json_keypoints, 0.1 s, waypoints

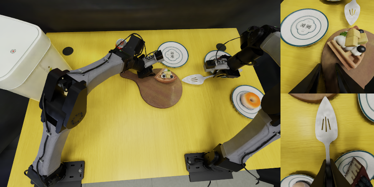R 377 -409 66, 0 21 -98, 100 -2 -1, 11. L 436 -105 31, 11 -69 -71, -98 -17 2, 40. Camera 94 -5 612, 35 -5 -93, -6 -100 3
{"right": {"points": [377.9, -434.1, 183.6, 362.1, -408.7, 66.3, 392.6, -409.2, 66.1]}, "left": {"points": [422.9, -22.1, 116.8, 406.3, -110.6, 31.8, 465.6, -100.1, 30.7]}}

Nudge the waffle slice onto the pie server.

{"right": {"points": [383.7, -432.8, 177.9, 378.3, -410.4, 59.7, 398.2, -410.9, 60.4]}, "left": {"points": [411.6, -28.4, 116.2, 396.1, -117.5, 31.9, 454.6, -106.7, 30.7]}}
